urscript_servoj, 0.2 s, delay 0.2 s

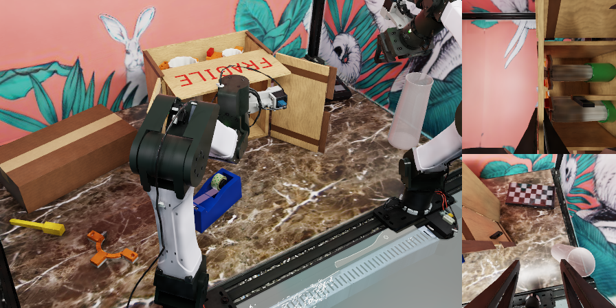R joints -23 57 74 -71 -8 -10, 223 -372 273, 59 -11 -80, -18 -98 0, 63. L joints -49 90 45 46 -20 91, 348 -16 247, 87 -50 0, 0 0 -100, 6. Camera -474 480 797, 67 -40 -62, -51 -86 0
servoj([-0.3967, 0.9862, 1.2991, -1.2378, -0.1358, -0.1751]) # right
rq_move(91) # right
servoj([-0.8588, 1.5728, 0.7806, 0.8040, -0.3433, 1.5806]) # left
rq_move(239) # left

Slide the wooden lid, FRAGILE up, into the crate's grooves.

rq_move(89) # right
servoj([-0.7972, 1.6639, 0.8748, 0.7901, -0.2715, 1.5803]) # left
rq_move(255) # left
